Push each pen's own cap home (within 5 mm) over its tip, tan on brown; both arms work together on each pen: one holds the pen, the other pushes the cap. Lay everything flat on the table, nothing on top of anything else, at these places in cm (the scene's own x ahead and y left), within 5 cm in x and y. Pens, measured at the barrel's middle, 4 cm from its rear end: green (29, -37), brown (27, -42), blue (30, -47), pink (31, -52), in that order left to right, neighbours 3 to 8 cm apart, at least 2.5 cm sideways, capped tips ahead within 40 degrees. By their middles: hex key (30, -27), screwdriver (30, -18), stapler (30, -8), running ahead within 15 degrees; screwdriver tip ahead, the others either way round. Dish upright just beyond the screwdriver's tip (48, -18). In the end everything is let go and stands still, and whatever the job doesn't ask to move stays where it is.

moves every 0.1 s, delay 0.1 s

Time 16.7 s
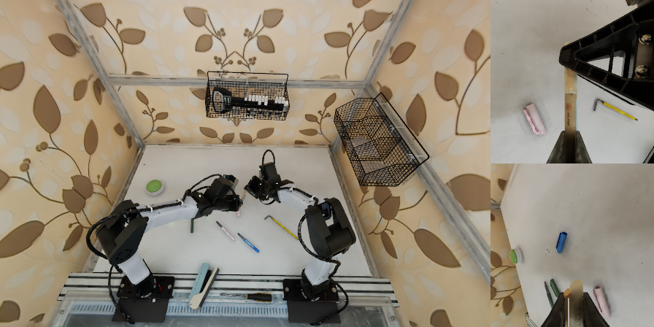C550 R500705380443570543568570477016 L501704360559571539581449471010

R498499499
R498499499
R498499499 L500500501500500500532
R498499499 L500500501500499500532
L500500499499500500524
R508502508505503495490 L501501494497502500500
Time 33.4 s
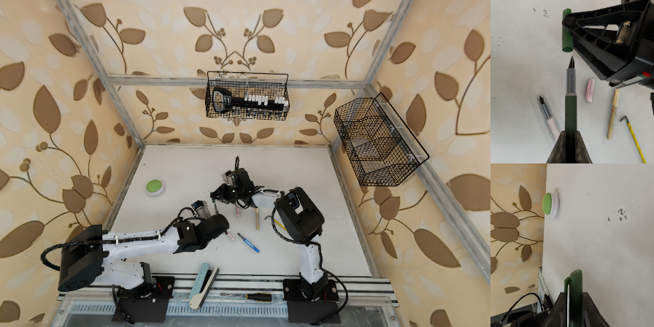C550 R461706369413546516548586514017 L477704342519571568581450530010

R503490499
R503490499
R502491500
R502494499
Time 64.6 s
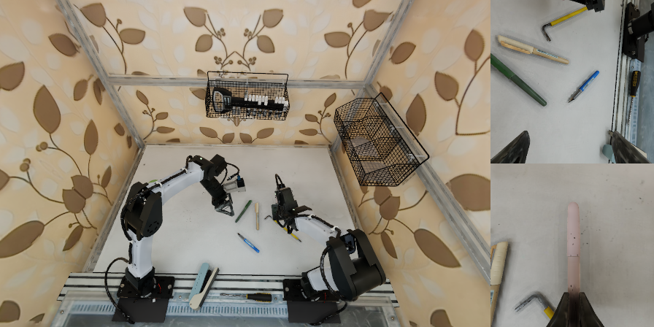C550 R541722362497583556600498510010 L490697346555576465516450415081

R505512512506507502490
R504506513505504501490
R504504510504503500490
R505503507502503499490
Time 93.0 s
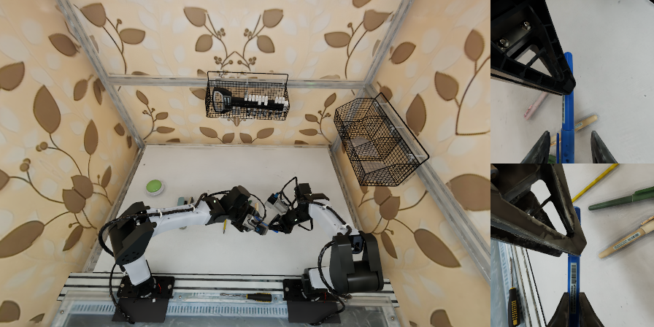C550 R524704332426567496541550577010 L517704337569572508455550426041

R504503495497501496490 L454492512499486508500
R504503496497501496490 L435494518497478510500
R504504508503506495490 L415507530493467512500
R504504519510510494490 L407519537490458514500
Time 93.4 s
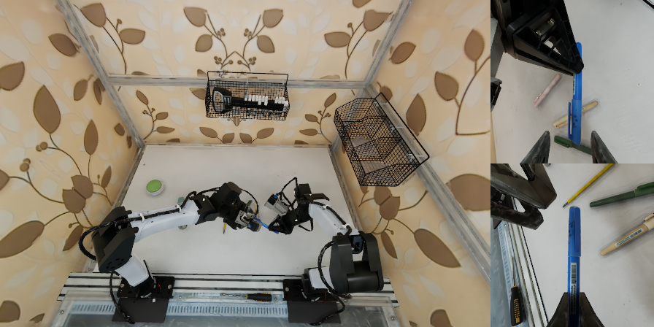C550 R524705331427568495542551575010 L508695339569571514462552424041

R506504535518524489490 L404530539486454514540
R509503549523536485490 L403535536483452513540
R512503554522548481490 L403533535482451511533
R516502558521557480490 L403530533482451509513
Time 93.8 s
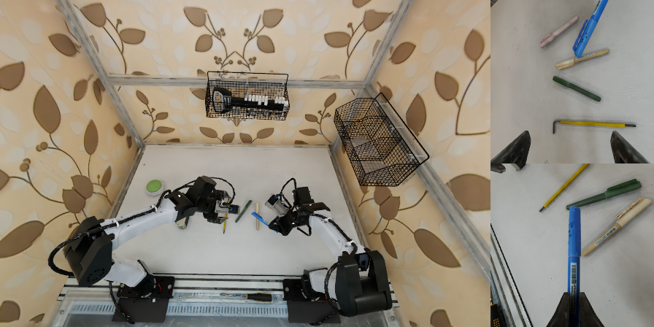C550 R525708336437576516561535571010 L483698350557576532493543410082

R515501556518559481490 L404528532483452507507
R516498555518560483490 L404528529482452505500
R509500554516555487490 L404529527482452504500
R503503551514551490490 L405528525482453503500
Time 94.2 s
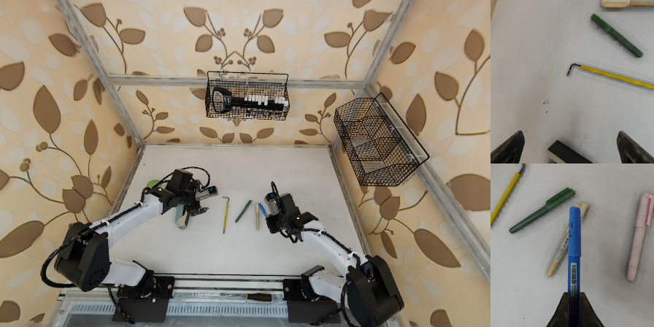C550 R527714345471585544591510541010 L457701363541580544534531411091

R497509548514540497490 L406530524481453501500
R492513544516530502490 L407531523480454500500
R496513534515520505490 L408529525481454498500
R497512525513513504490 L409525525483454497500
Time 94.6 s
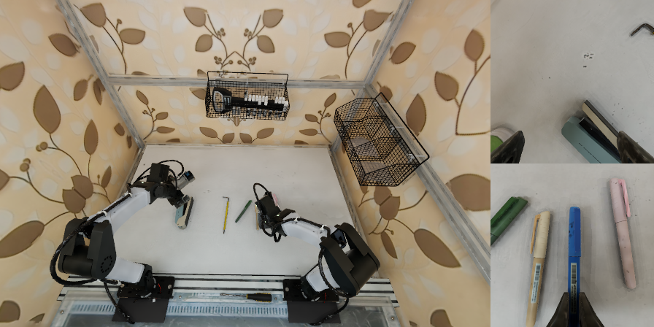C550 R527724353496586551600498510010 L430705374525584549571519432091

R500507518511509503490 L410524523484454495500
R501507512508506501490 L411525521484454494500
R502505509506504500490 L420525516485458494500
R502503507504503500490 L429525512486462494500
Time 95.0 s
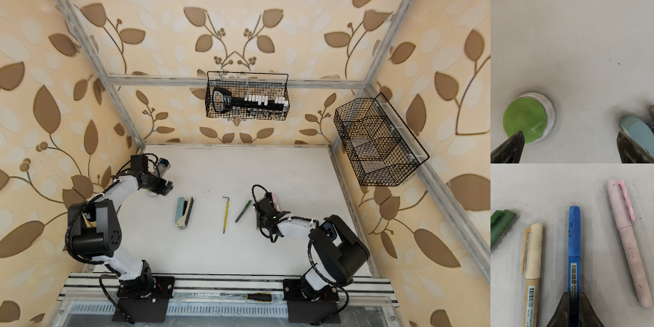C550 R526728356498583556600500503010 L405707387511586550594508466091

R502502506504503500490 L447524503487470495500
R503502505503503500490 L459522498488476497500
R503501505503503500490 L473521492488484499500
R503501505503503500490 L482520489489488500500
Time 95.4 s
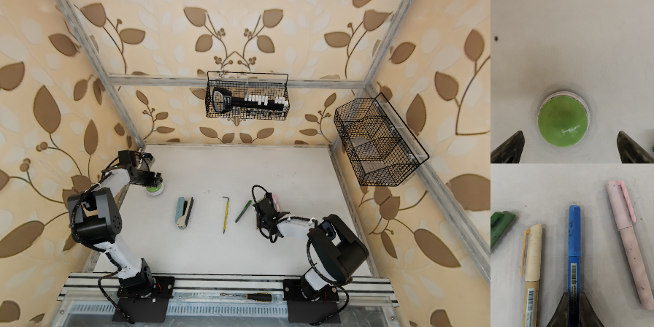C550 R526728357498582557600500503010 L391708394506586550599500489091

R503501504503502500490 L485520486489491501500
R502500503 L486521485489492502500
R502500502 L486521485489492502500
R501499502 L486521485489492502500
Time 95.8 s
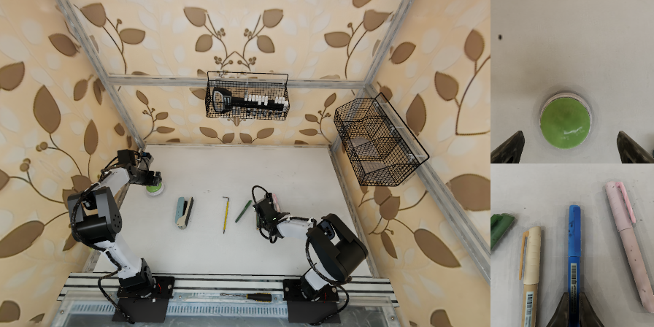C550 R526729357499581558600500502010 L390708394505586550600499492091

R501499502 L487519487490493502500
R501499502 L491513490492495502500
R501499502 L495505495496498502500
L498499499
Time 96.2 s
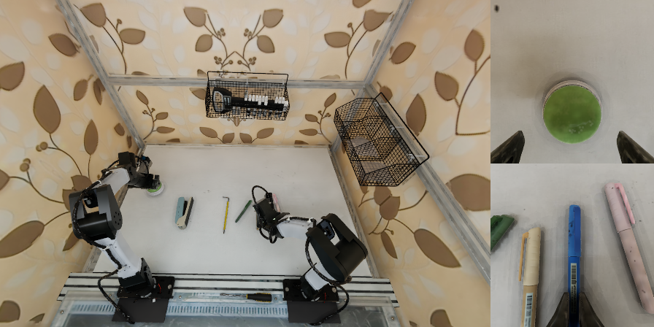C550 R526729357499581559600500501010 L387714390502591542600499498091

L499498501
L500498501
L501498501
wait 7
R499499499499500500524 L501506506502500501500
R500499499499500500524 L502514511504500501500
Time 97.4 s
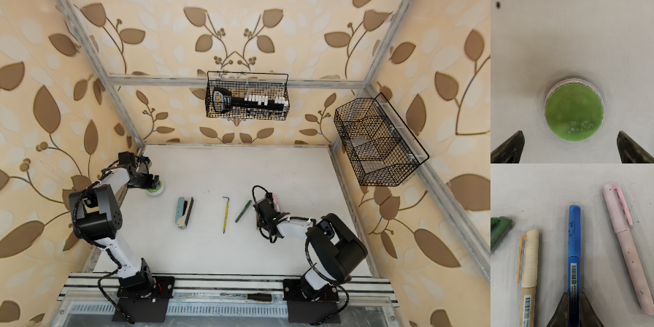C550 R527729358500581559600500501012 L387714390501591542600500498091

R500499499499500500519 L503527512503500501500
R498498500 L504542509
R501491496498500499500 L505544503497500499500
R505485491495500497500 L505537499497499499500
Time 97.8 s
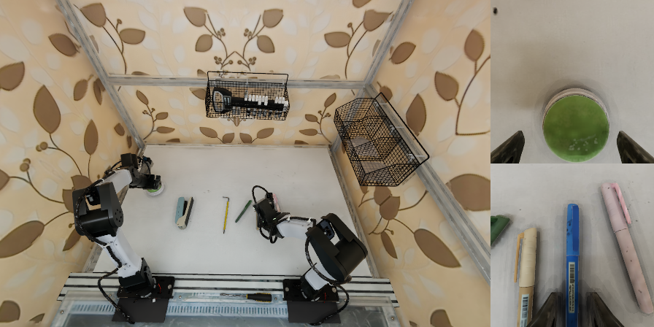C550 R527729357500581558600499501033 L387719393501590544600501497091

R502467483495495498500 L503520500
R496451479496490501500 L503511501
R490457461495479503500 L503510500500499499460
R485473443493468503500 L503510498499500499460
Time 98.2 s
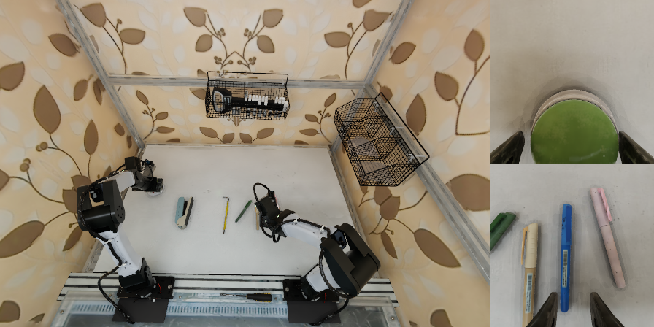C550 R529719353499583556600498503033 L387724393500590543600501498087

R487496422489459498522 L503511497499500499460
R492512411487454494522 L503510497499500499460
R495516407488450492512 L504501493496499499460
R495514407490449491500 L505493487494500498490
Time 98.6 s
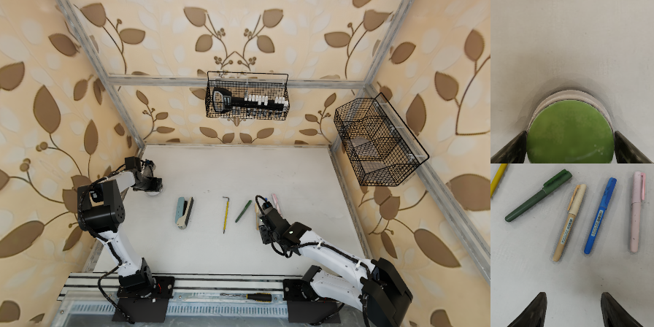C550 R524714332479586547592501540054 L387724394500590544600501498083

R493511411493450492500 L516472493496499499490
R492509415494452493500 L527452500498499501490
R493509424495457494500 L552453506
R494508431496462494500 L570457512503499502490
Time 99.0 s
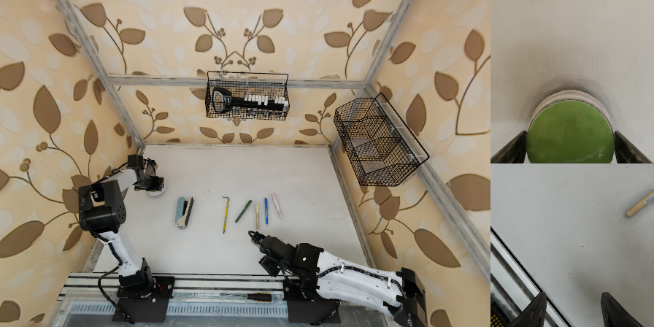C550 R520714304462588528558499581054 L392720393500592539600501498083

R496509437496467494500 L581473510502497501490
R497508440496470494500 L583485507500495500490
R498506451497477495500 L579488508500493500490
R497504459497482496500 L575492510500492500490
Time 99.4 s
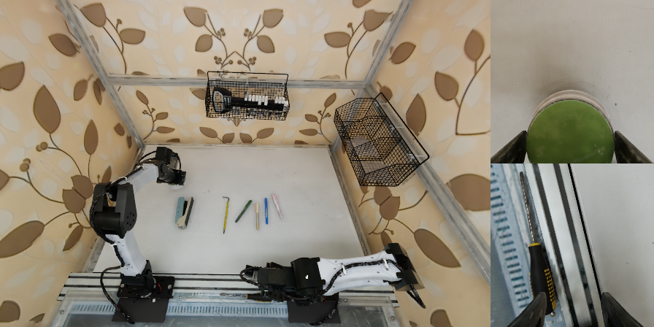C550 R519717283461592509520499598054 L422713397502591542600502492083

R495499473498489499500 L576498512499492499490
R493496481498493501500 L577502513499493499490
R492493488498497503500 L562515513500493499490
R491493492498498503500 L546526512502494498490
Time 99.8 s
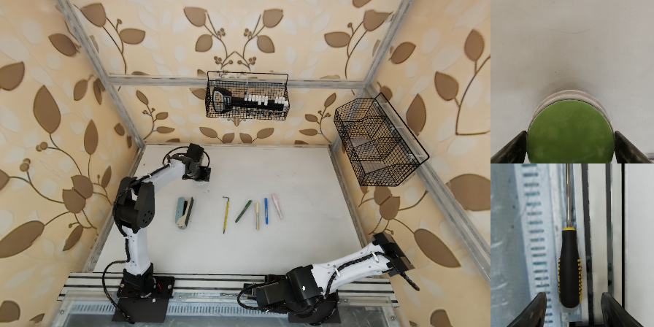C550 R520719275466594504506498600054 L451713402504590543600500492083

R491493494498499503500 L519531506501494500490
R492493494498499503500 L501528507501494500490
R492494495498499504500 L494519505502495501490
R492494495498499504500 L493515503501496501490
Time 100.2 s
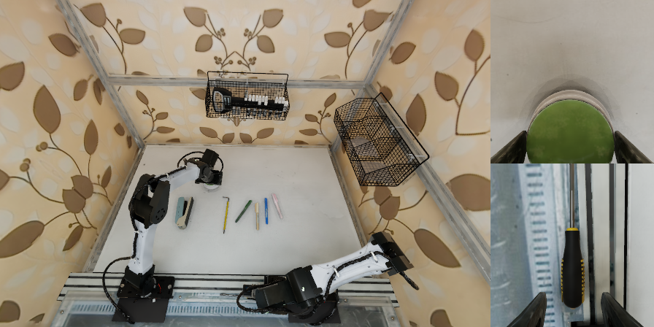C550 R520719275466594503506498600054 L460723402503591541600499494083

R493494495498499503500 L493510502501497501490
R495495496498499503500 L494507502501497501490
R497497497 L494507501
R500500498 L493507499499498502490
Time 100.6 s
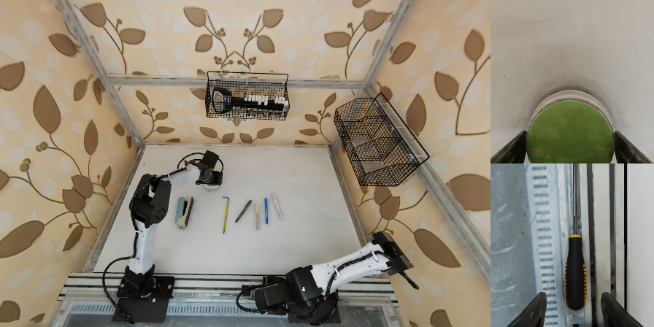C550 R518717274463593502505500600054 L460724403503590543600498496083

R501502499 L493507499498498502490
R501502499 L493507499499498502490
R501502500 L494507499499498502490
L494507499
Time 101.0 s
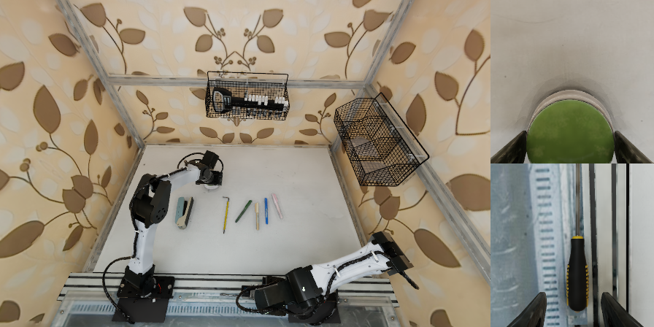C550 R518717273463593501505501600054 L460724403503590543600498497083

L495506498
R502502501 L496506497
R502502501 L496506497
R502502501 L497506497
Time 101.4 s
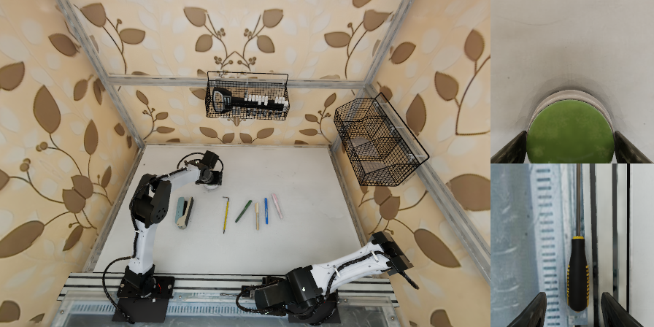C550 R517717273463593501505501600054 L460724404502590544600499497083

R502502501 L497506497
R502502501 L497506496
R502502501 L497506496
R502502501 L497505496
R501502501 L497505497
R501501500 L497505497
L497505497
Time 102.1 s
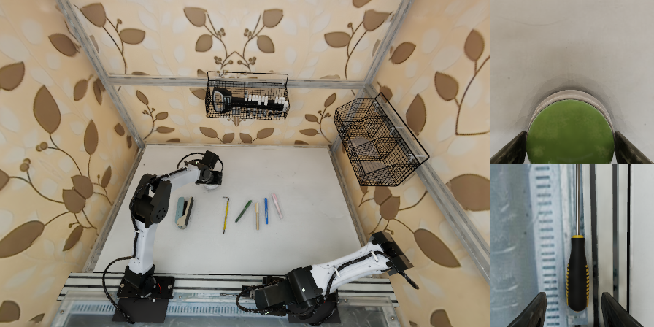C550 R518717273463593501505501600054 L459724404502590544600499498083

L498505496
L498505496
L498505496
L498505496
R498505501500501501500 L498505496497500501514
R495511503499501503500 L498504496497500501510
R492519503499501503500 L498504496497500501509
R489522502499501503500 L501495498
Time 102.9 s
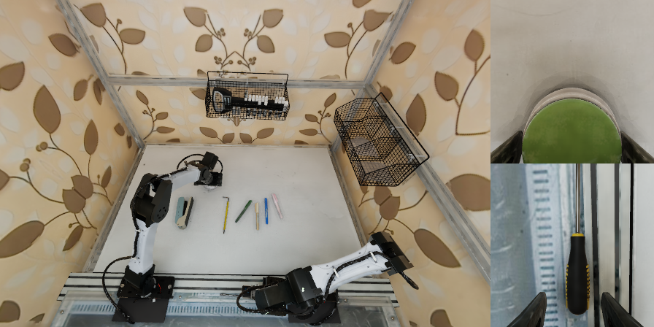C550 R519721274464593502506501600054 L458728403500591541600500499092

R490518501500500502500 L503482497500502500500
R492514501500499501500 L501475494498502501500
R493506500 L502451496500502501500
R493501500 L503427499502502500500
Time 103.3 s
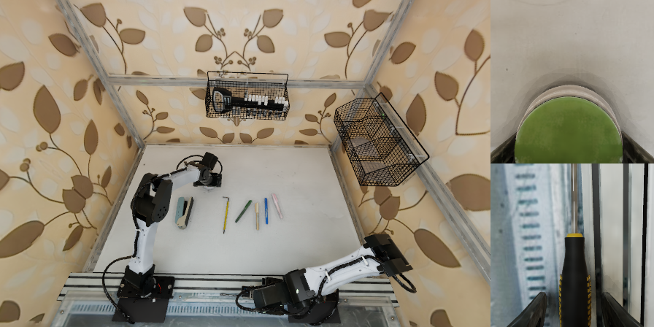C550 R518727274465594502506500600054 L457728402499592538600501500092

R494499500499500502460 L493414493507502498500
R495499500499500501460 L483407486512502496500
R497499500500500501463 L469419476515503495500
R497499500500500501471 L464436474517503495500
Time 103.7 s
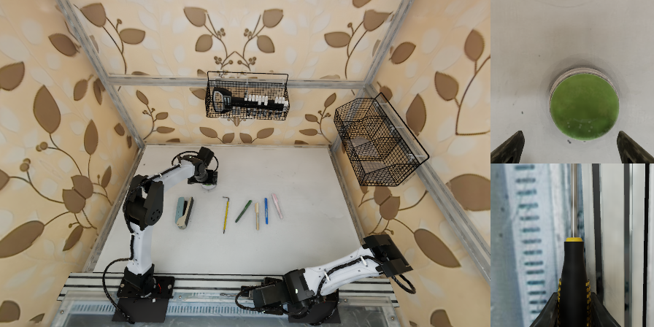C550 R517727274464593502506501600029 L451715396497593536600503501092

R502490502501500499471 L462456471517504495500
R507481503501500496471 L464466471517506495500
R492462514501507498490 L464467471517507494500
R475446524500514502490 L464463473519507494500
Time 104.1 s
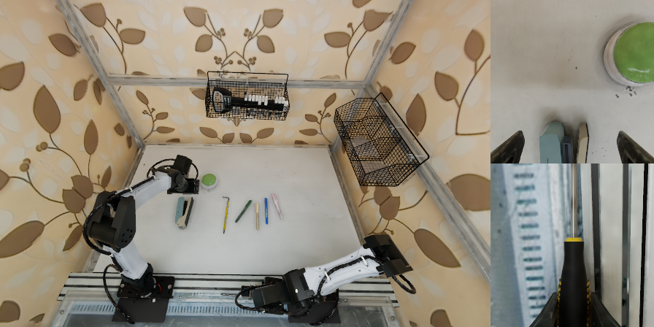C550 R518725275466594502507500600029 L432712379495593537600503504092

R456454541500525505490 L464463475520508495500
R449471552501530504490 L464466473519509496500
R453492558501534498490 L467468478518509497500
R453496559501535499490 L470470483518509498500
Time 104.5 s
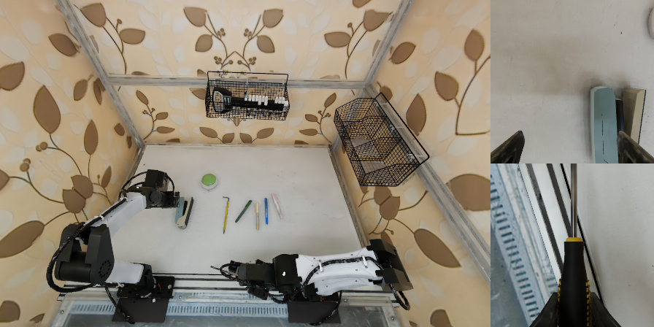C550 R505714288466593511533500594029 L414711363497591542600500507092

R448490560502536503490 L480470494517509500500
R444485561504538506490 L488472501516510502500
R447487560504538504490 L499472510515510502500
R452491559503539502490 L506473514513509501500
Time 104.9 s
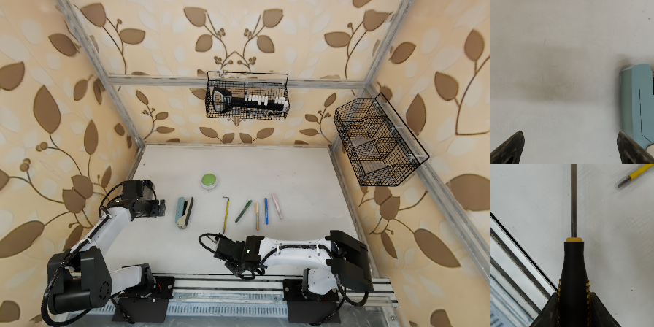C550 R490715306476595521564499577029 L403710355497589546600500507092

R458492558503540500490 L508472517513508501500
R463493557502540498490 L508471517513507500500
R468494553502539497490 L507471517513506500500
R472494550502538496490 L507472517513506500500
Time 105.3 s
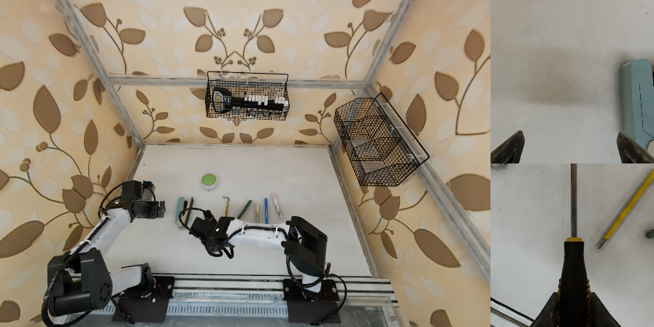C550 R472714324484594529587500548029 L404710355498589546600500504092

R471497548502536498490 L506474517512505501500
R469499546503534500490 L503479515510503501500
R478514538502528500490 L502486511507502501500
R487527529502524498490 L501492506504501500500
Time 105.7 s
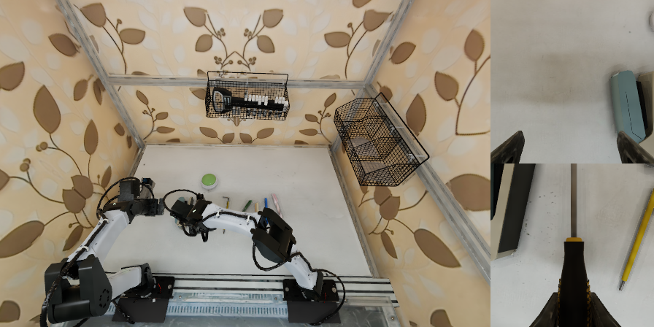C550 R456715340491594534598503518029 L405705358500584554600500501092

R500531516501516497490 L501497502
R503528510502511497490
R506518506503507498490
R506513505503505498490
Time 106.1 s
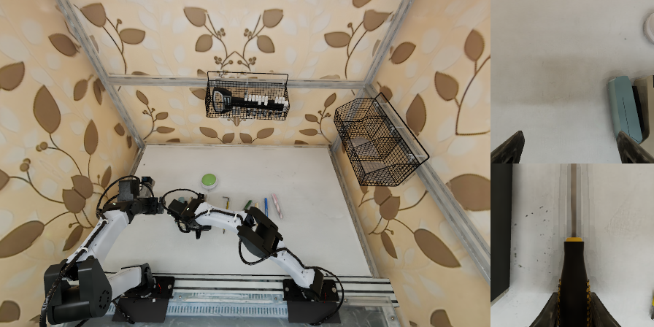C550 R454725344497594533600502504029 L405703359500583556600500500092

R507510505503504497490
R507506505503503497490
R507504505503503497490
R508504504503503496490
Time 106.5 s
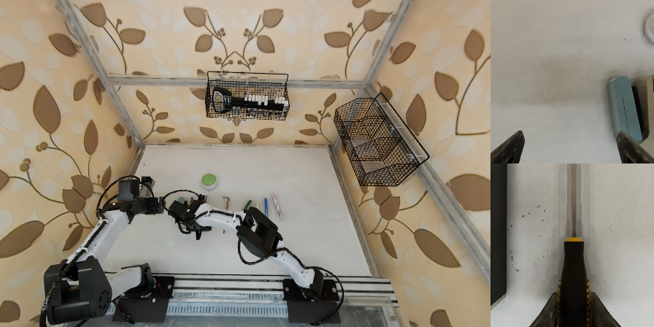C550 R453727344496594533600503503029 L405703359500583556600500500092

R508503504503503496490
R507502504503503496490
R507503504502502496490
R506502502501502497490
